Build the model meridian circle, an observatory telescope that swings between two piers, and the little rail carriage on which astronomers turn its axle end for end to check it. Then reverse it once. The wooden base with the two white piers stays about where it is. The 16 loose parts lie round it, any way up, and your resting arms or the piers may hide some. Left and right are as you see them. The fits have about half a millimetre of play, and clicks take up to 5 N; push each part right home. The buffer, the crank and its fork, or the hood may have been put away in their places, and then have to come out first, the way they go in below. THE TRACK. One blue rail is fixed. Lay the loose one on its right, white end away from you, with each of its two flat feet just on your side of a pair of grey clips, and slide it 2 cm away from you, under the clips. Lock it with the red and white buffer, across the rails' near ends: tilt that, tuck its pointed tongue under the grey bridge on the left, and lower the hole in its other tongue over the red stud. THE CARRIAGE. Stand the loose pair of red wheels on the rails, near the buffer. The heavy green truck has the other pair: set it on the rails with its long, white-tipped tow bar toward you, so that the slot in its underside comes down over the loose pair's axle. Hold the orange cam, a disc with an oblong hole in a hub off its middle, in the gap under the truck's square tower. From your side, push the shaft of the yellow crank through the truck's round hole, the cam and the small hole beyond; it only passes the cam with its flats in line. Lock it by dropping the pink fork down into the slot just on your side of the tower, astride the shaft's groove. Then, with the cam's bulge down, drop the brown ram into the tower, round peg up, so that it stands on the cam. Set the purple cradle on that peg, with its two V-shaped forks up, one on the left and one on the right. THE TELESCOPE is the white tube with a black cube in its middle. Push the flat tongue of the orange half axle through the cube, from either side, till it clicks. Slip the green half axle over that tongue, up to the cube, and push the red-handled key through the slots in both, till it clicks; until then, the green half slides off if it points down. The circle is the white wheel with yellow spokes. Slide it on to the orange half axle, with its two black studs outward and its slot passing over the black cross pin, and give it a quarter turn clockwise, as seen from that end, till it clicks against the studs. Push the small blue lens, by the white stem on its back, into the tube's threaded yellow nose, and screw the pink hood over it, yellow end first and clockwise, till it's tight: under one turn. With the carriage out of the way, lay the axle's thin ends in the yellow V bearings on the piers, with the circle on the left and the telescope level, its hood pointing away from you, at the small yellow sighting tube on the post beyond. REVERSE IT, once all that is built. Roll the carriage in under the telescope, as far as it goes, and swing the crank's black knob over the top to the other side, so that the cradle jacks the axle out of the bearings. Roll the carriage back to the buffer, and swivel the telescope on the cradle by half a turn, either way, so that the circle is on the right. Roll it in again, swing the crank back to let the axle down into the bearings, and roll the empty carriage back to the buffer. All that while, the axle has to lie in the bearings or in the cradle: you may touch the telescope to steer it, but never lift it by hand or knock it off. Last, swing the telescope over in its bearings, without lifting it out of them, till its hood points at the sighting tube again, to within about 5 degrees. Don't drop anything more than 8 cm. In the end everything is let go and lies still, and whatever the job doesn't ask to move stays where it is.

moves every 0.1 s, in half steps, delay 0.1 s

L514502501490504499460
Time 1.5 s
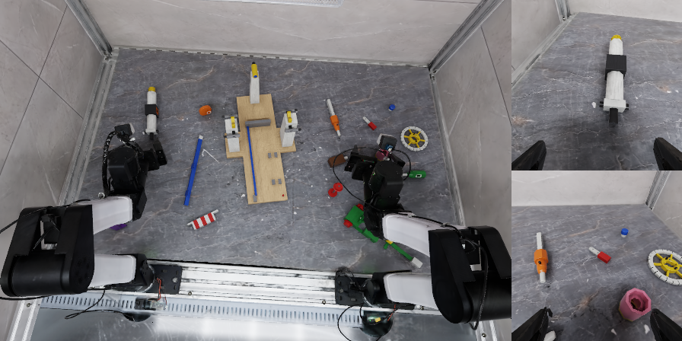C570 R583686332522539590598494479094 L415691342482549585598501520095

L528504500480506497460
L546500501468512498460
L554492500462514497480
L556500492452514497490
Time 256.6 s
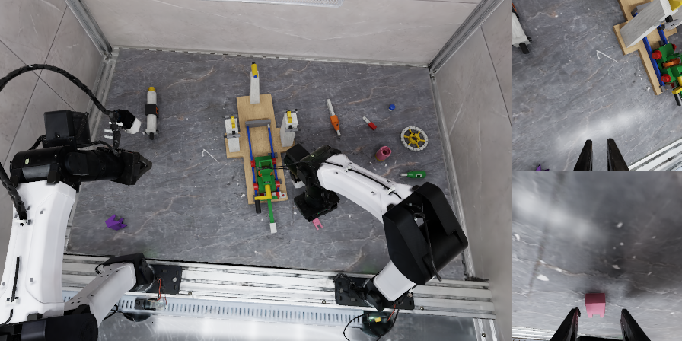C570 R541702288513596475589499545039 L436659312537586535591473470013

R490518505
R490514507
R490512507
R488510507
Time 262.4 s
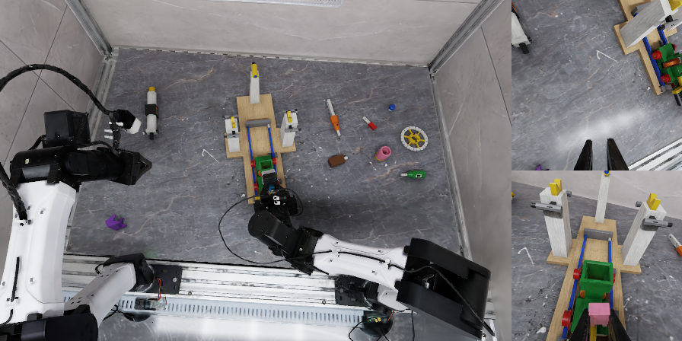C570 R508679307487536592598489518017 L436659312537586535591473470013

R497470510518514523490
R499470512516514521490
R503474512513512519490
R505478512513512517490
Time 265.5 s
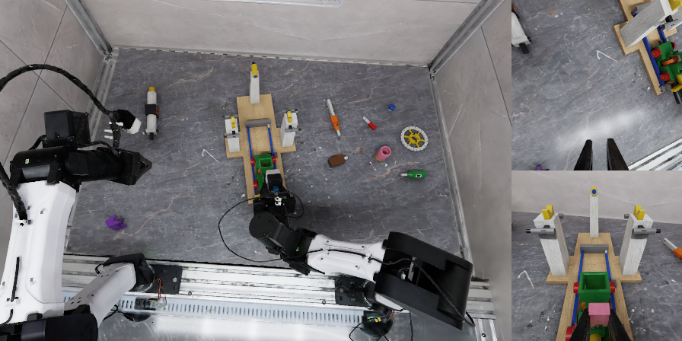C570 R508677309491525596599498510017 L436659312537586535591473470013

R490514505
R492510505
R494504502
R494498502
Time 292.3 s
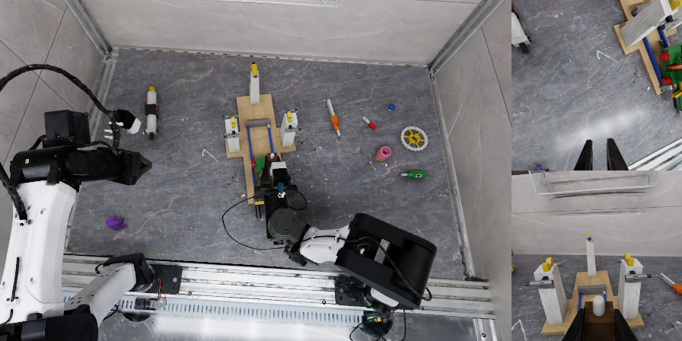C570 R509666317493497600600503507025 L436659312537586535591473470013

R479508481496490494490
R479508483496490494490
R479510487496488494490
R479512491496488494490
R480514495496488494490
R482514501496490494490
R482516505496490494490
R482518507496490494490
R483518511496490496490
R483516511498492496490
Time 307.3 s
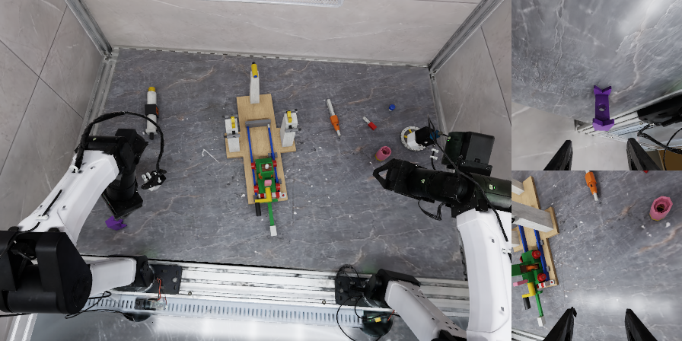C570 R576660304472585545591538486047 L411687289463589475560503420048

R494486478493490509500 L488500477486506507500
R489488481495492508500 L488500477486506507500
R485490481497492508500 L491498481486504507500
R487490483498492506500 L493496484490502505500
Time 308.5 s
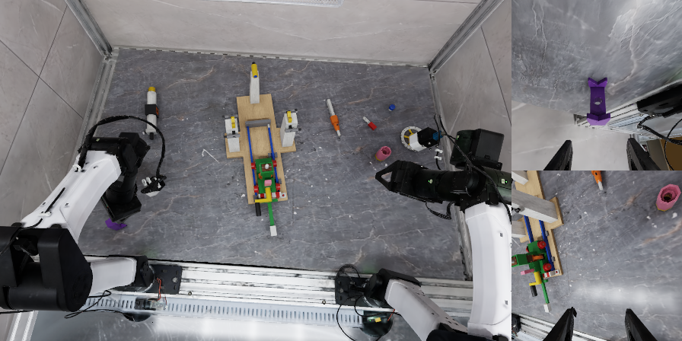C570 R576658302466585540590542488047 L410687286459586470557499418048

hold
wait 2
L494514496
L487526491500502500500
L488526495
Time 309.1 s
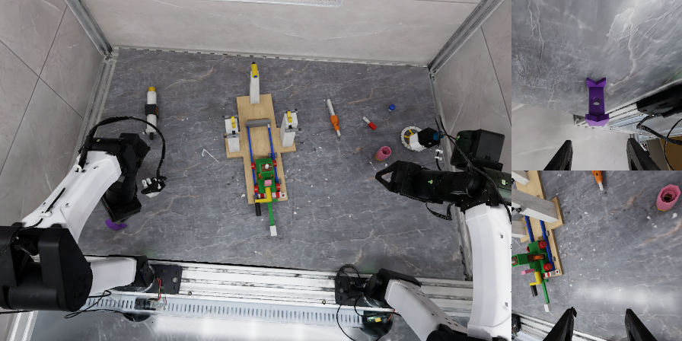C570 R576658302466585541590542488047 L410688285459586469557498418048

L486524503506504500500
L485522511510504501500
L485522509510504501500
L487520511508502501500
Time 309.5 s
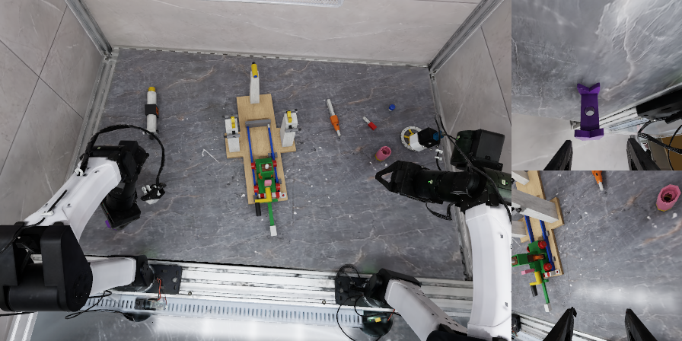C570 R576658302466585541590542488047 L408692282459585468556496417048

L489512515510502501500
L491512515508502501500
L489514511508502501500
L489514509506500502500
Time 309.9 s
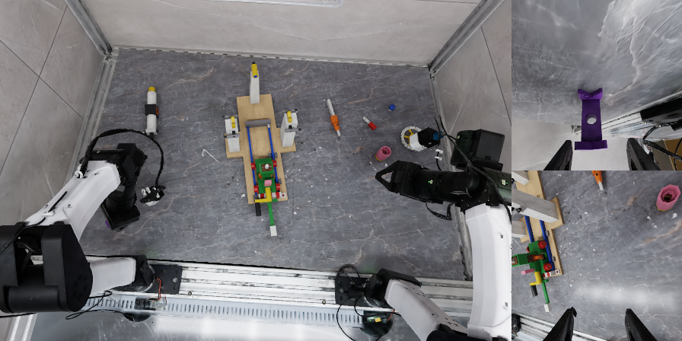C570 R576658302466585541590542488047 L407694282459586469555496417048

L489512509506500502500
L491510511508500503500
L493506511508500503500
L493504511506500502500
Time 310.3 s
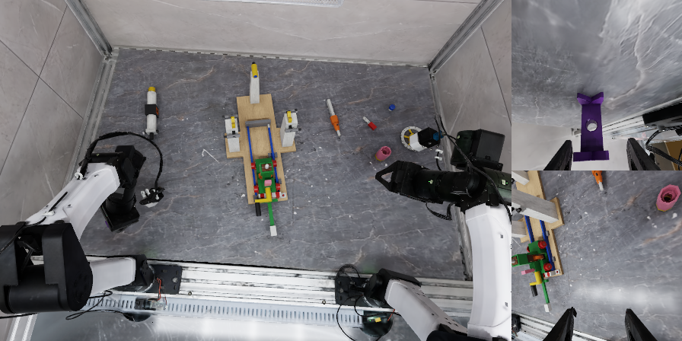C570 R576658302466585541590542488047 L406696281458586469555497417048

L495500514506500502500
L495500512506500502500
L495500512506500502465
L495500512506500502465
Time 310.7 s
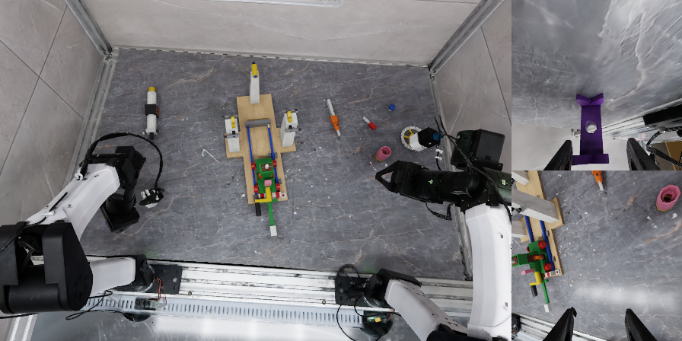C570 R576658302466585541590542488047 L406697281458586469555497416040

L497500512506500502481
L497500510506500502488
L499500510506500502488
L499500508504498500488
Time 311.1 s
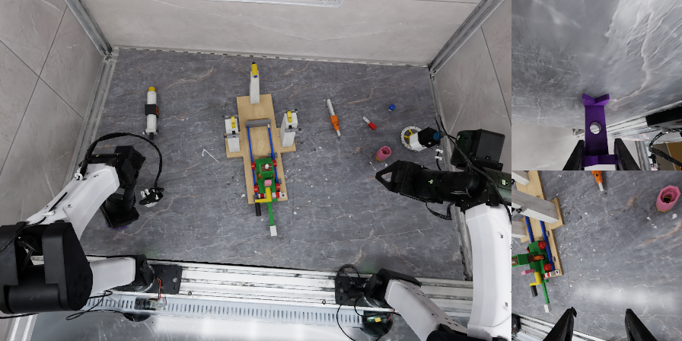C570 R576658302466585541590542488047 L405697282458586470555498416026

L500500506
L500500504
L502500504
L502500504
L502500504
L502500504
hold
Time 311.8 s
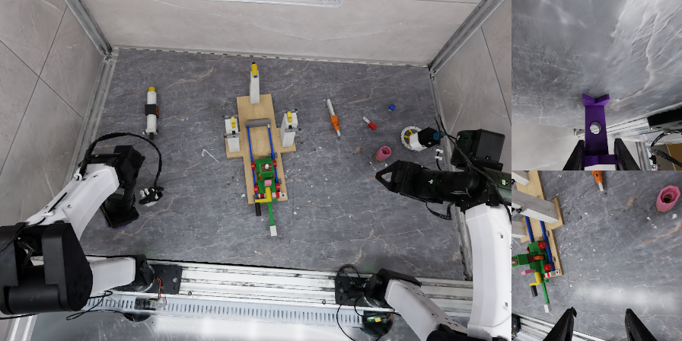C570 R576658302466585541590542488047 L405697282458586471555499416026

hold
hold
hold
hold
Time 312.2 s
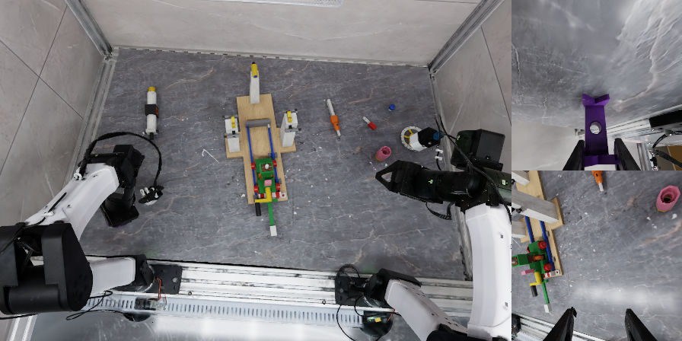C570 R576658302466585541590542488047 L405697283458586472555500416026

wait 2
L502490498
L500480500
L504470504502500498490
L508466501502500496490
L519466507503500492490
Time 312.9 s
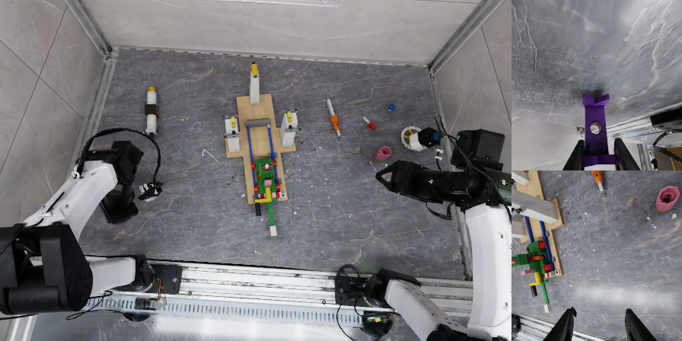C570 R576658302466585541590541488047 L406694285459587474555501417026

L527470514507500489490
L540472525511500483490
L548472531515500481490
L557472536516500477490
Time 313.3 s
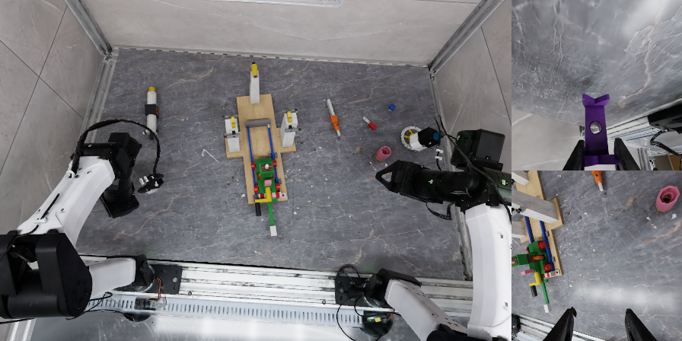C570 R576658302466585541590541488047 L409690290464591479556503417026

L561474538518500475490
L565480538518500473490
L567484539518502471490
L571486541518502471490
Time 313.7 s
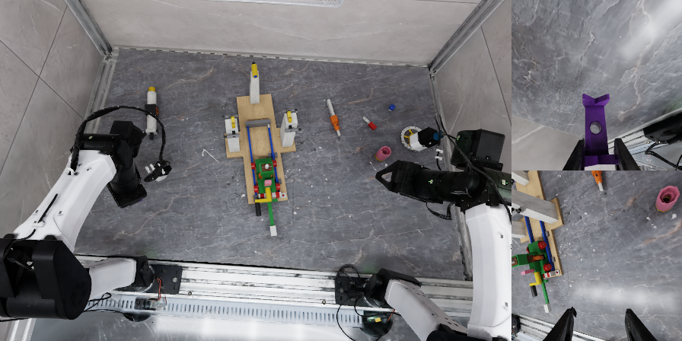C570 R576658302466585541590541488047 L418686297475596488556504417026

L573488547520502471490
L576490551522502468490
L576490551520502469490
L578490551520504467490
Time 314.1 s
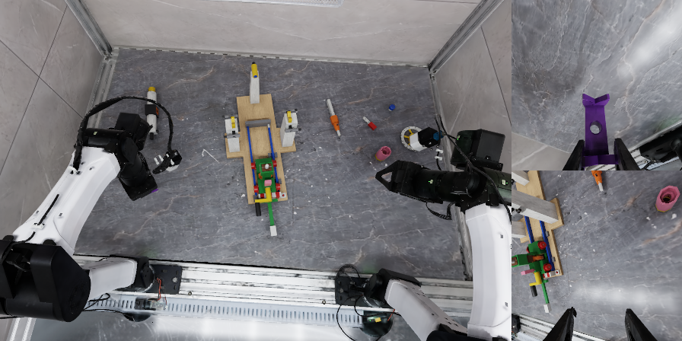C570 R576658302466585541590541488047 L428684303489599497555503417026

L582488550520506467490
L584486550520506467490
L586484550518506465490
L588482550518508465490
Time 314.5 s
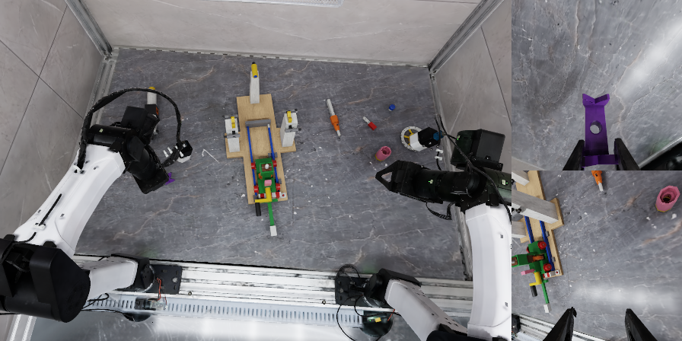C570 R576658302466585541590541488047 L439681308503600504553502416026

L590480550517508463490
L591478546517510463490
L591476544517510463490
L593472542517512463490
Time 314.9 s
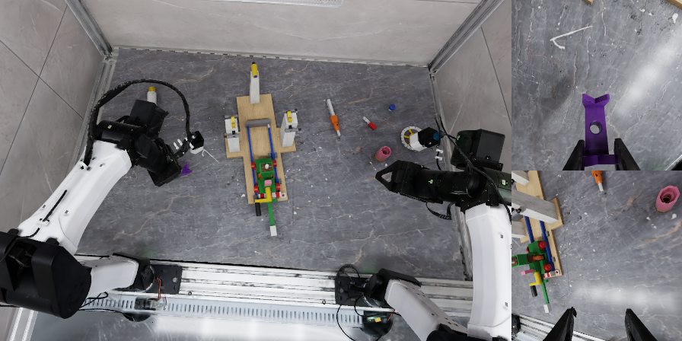C570 R576658302466585541590541488047 L450679313519598510550499414026

L595470539517512461490
L595466537517512461490
L597464535515514461490
L597462533515516459490
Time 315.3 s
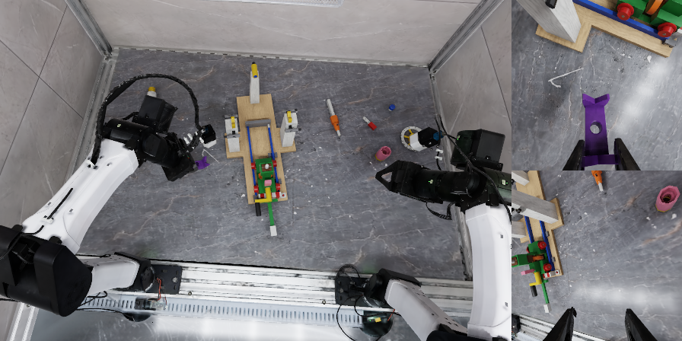C570 R576658302466585541590541488047 L462676317534593513546496411026

L596462531515516459490
L596460525515516459490
L596456523515518459490
L598452519515520459490
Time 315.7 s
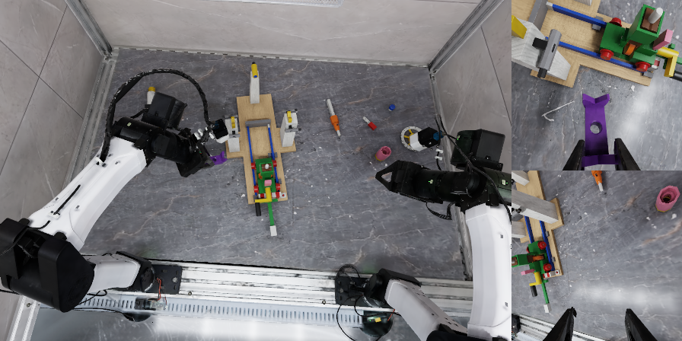C570 R576658302466585541590541488047 L473672318548587513539492408026

L595450517515520459490
L595452513515520457490
L593452510513522457490
L591458506513522457490
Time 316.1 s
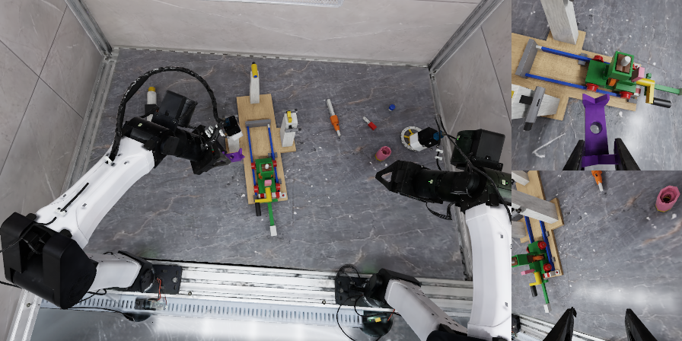C570 R576658302466585541590541488047 L484668318562578511531489405026

L588462500513524459490
L586468496513524459490
L581476488511526459490
L573486485507524463490
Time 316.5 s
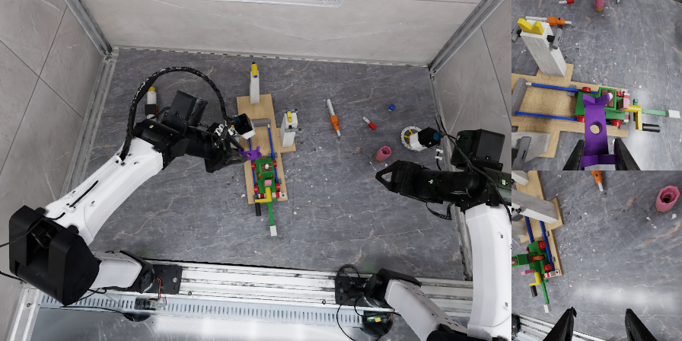C570 R576658302466585541590541488047 L495664318574567507520488403026

L565490483508524467490
L547488489508518473490
L537494491508516477490
L530502494507512479490
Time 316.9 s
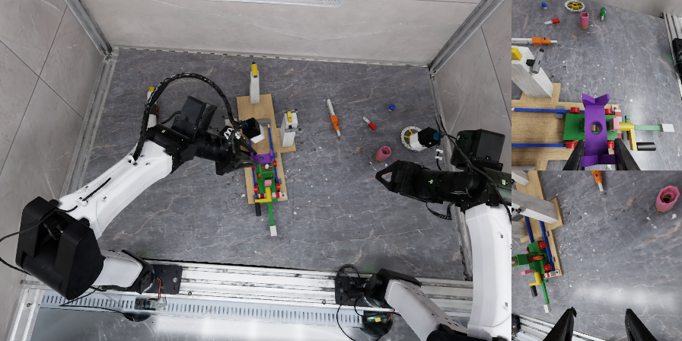C570 R576658302466585541590541488047 L501664316581559501512486402026

L528506492507512483490
L524510492507510485490
L520506495507510487490
L518506497507508487490
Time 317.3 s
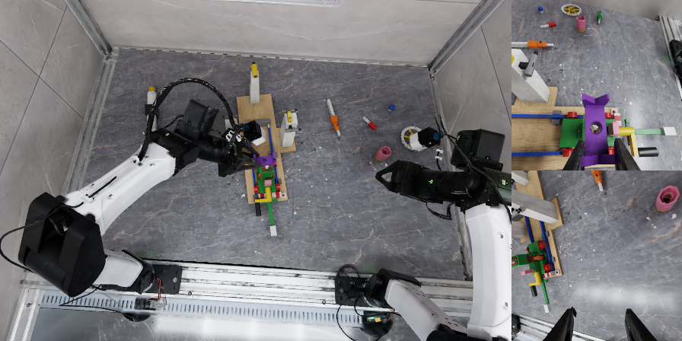C570 R576658302466585541590541488047 L503666315582557500509486401026

L516508497507508487490
L516510497507508489490
L516506497505508490490
L514500497507508489490
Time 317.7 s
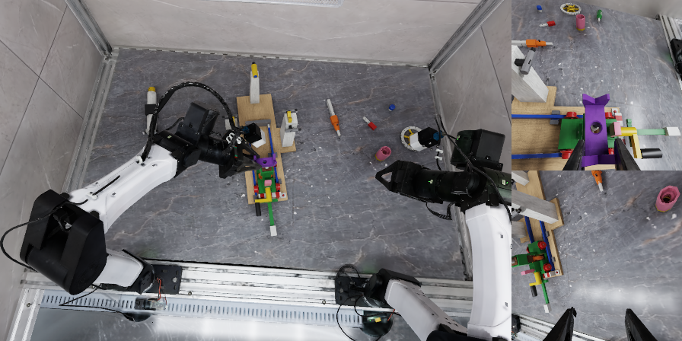C570 R576658302466585541590541488047 L503669315583556500509486401026

L514496495507508489490
L514494495507508489490
L514492495505508490490
L514494495505508490490
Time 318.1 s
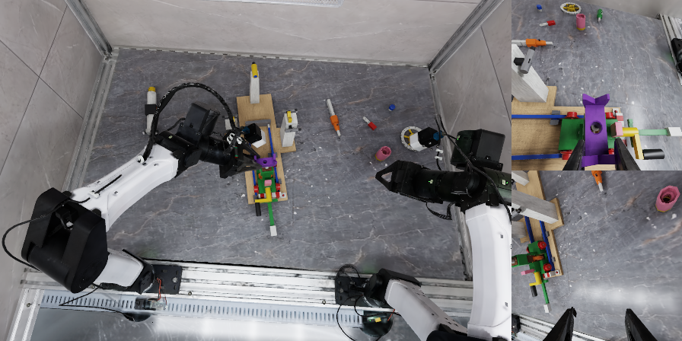C570 R576658302466585541590541488047 L503669315583556500509486401026

L512494495505506492490
L510496497506504494490
L506496500504504496490
L502496502
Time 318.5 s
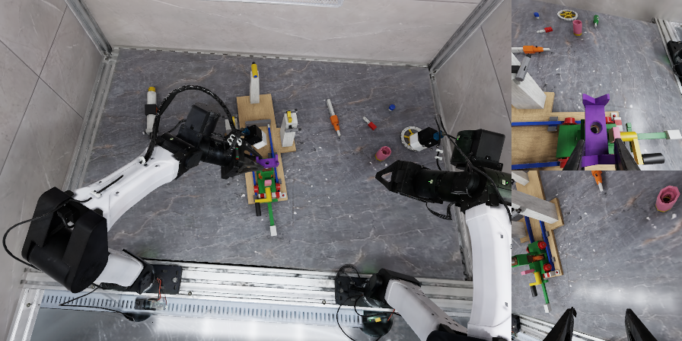C570 R576658302466585541590541488047 L505669314585553498506488401026

hold
hold
hold
hold
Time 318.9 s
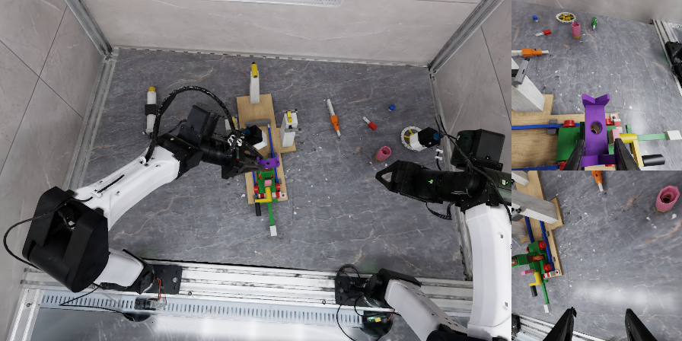C570 R576658302466585541590541488047 L505668314585552498505488401026

L500504502
L500508500
L500510500
L498514500502498502490
L498518498
L496520498
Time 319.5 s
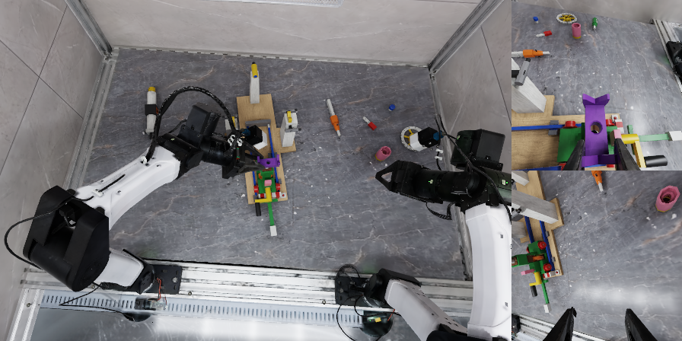C570 R576658302466585541590541488047 L505669314586552498504489401026

L496522500
L498524502
L498526502
L496526502
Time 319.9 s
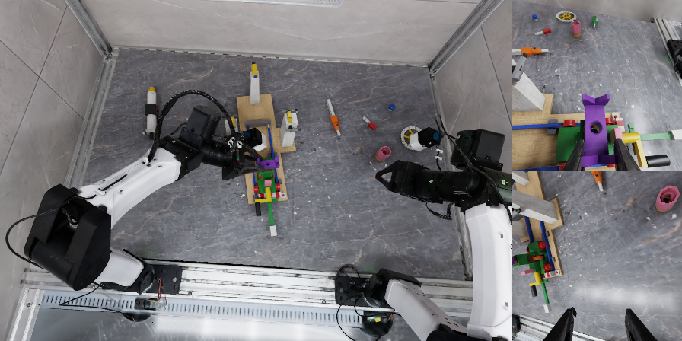C570 R576658302466585541590541488047 L505671314586551498504489401026

L494530500
L494532500496496506490
L494532500497496508490
L494532500495496508490
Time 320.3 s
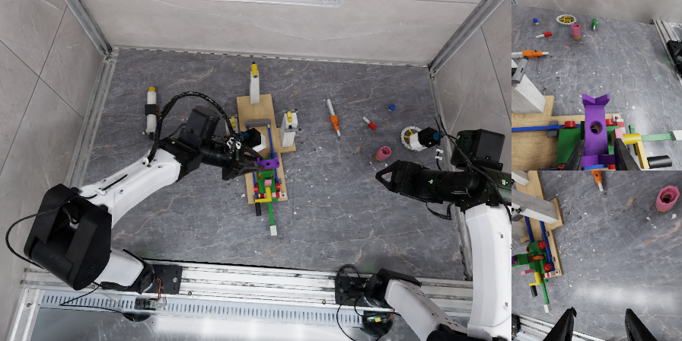C570 R576658302466585541590541488047 L505671314587550498504490401026

L494532500495496508490
L494532500495496508490
L494532500497496510490
L492532501497494510490
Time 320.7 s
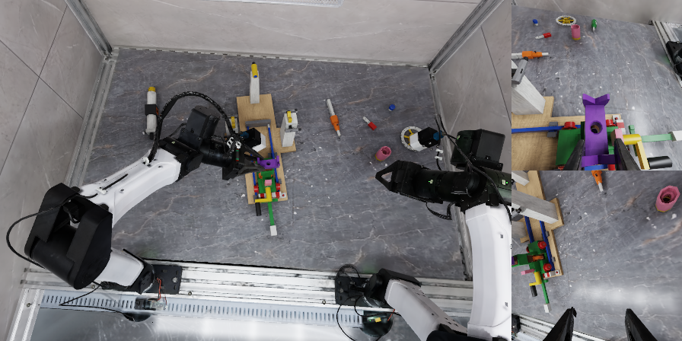C570 R576658302466585541590541488047 L505670314587549498503490401026

L492532499495494510490
L492532499495494510490
L492532499495494510490
L492532499495494512490
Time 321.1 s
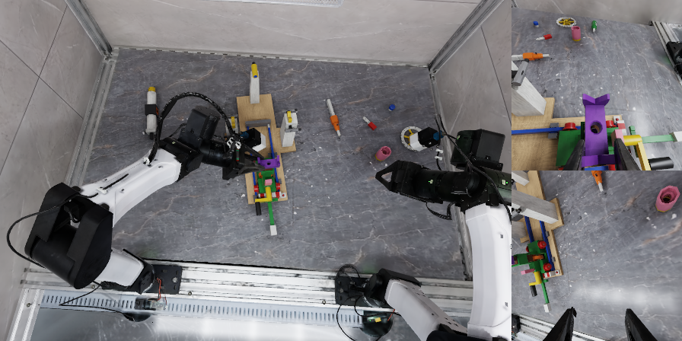C570 R576658302466585541590541488047 L506670315587549498503491400026

L492532499493494513490
L490532499493494513490
L490532499493494513490
L492510501495494510490
L494488502497496510490
L494488502497496510490
L496490502497496508490
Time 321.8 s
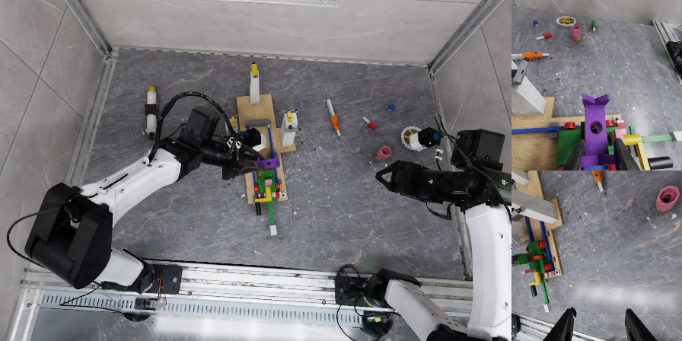C570 R576658302466585541590541488047 L505670315587550498504490401026

L498488500
L500486502
L500484502
L500482502
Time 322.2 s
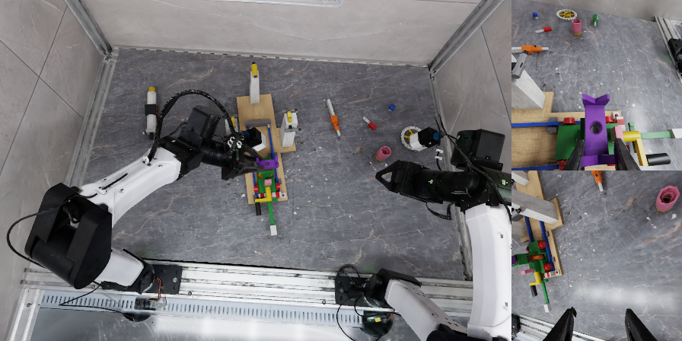C570 R576658302466585541590541488047 L505671315585552498505489401026

L502482502
L502484502
L502486502
L500486502
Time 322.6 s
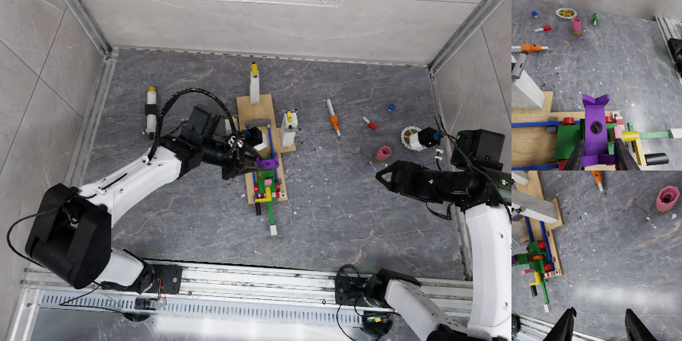C570 R576658302466585541590541488047 L505671315585553498505488401026

L500488502
L500488502
L500488502
L500490502
L500494502
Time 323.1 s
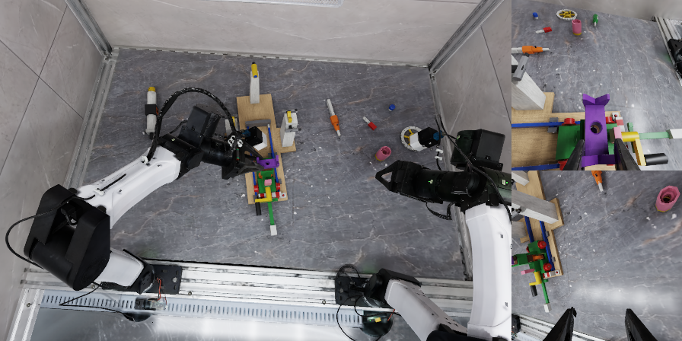C570 R576658302466585541590541488047 L505670315585553498505489401026

hold
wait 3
L498502500500498500490
hold
hold
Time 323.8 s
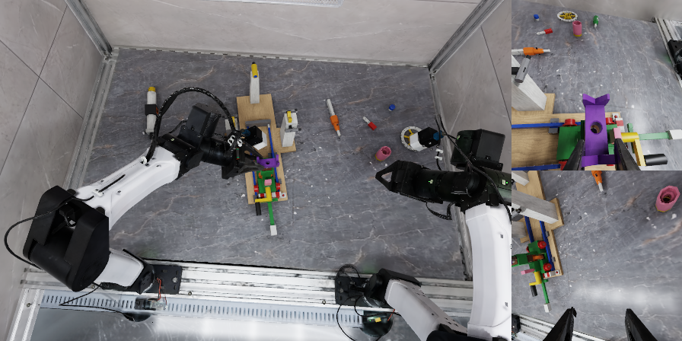C570 R576658302466585541590541488047 L505669315585552499505489401026

hold
L498504500
L498506498
L498506498
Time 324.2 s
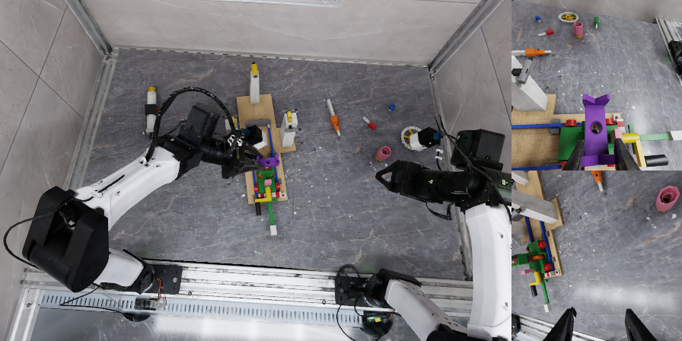C570 R576658302466585541590541488047 L505669315585552499506490401026

L498506496
L498506496
L500504498
hold
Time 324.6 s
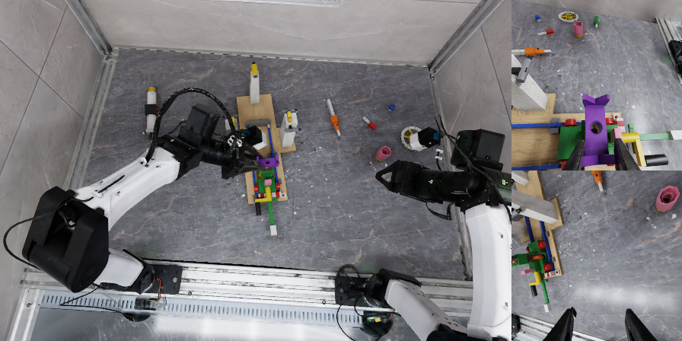C570 R576658302466585541590541488047 L505669315585552499506489401026

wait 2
L500504500
L500506500
L498508500
L494510500500498502490
L496508502
L496508502
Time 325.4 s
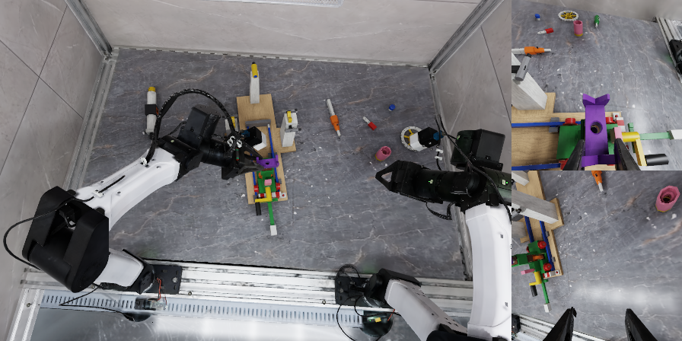C570 R576658302466585541590541488047 L505670315585553500506489401026

L500504504
L504504504
L506504502
L508504499
L506506500
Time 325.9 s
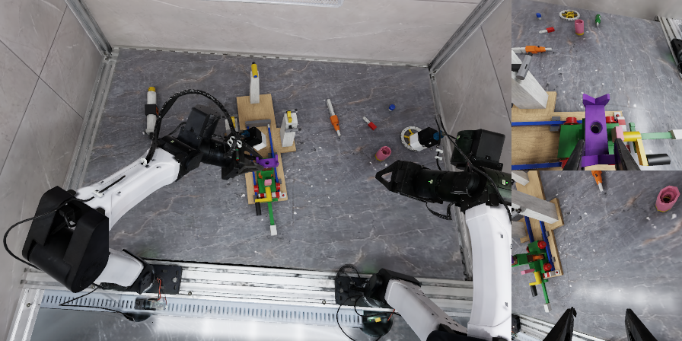C570 R576658302466585541590541488047 L505670315585553500507490401026

L504506496
L500506494
L496506494
L496504498
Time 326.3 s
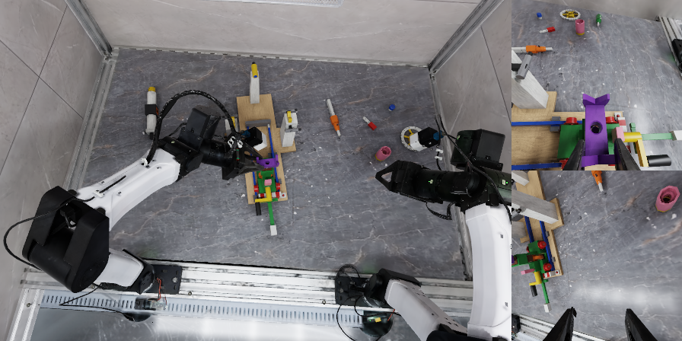C570 R576658302466585541590541488047 L505671315585553501507490401026

L496502502
L500502500
L502504498
L502506498
L502510500
L502510500
L502510500
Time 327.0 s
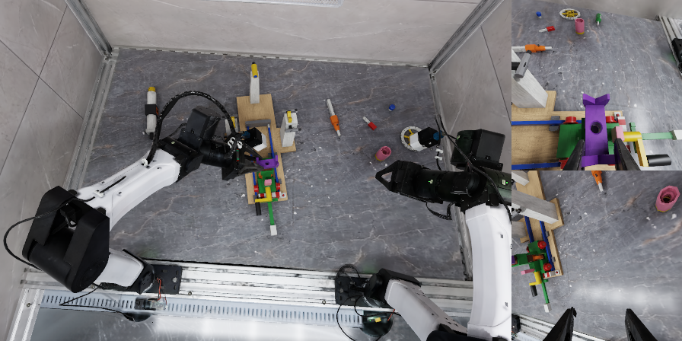C570 R576658302466585541590541488047 L505671315585553501507490401026

L500510500
L500510500
L500510498
L500510498
